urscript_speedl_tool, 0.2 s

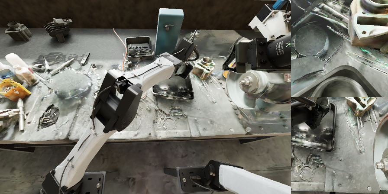R 281 235 242, -3 89 46, 100 1 4, 92. L 218 464 446, 50 67 55, 76 -3 -65, 45. Camera 538, 3 86 50, 100 -3 0

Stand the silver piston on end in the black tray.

speedl(in_tool([0.000, 0.000, 0.000, 0.00, 0.00, 0.00]), a=5) # right
rq_move(0) # right
speedl(in_tool([-0.028, 0.001, 0.022, 0.00, -0.01, -0.01]), a=5) # left
rq_move(253) # left
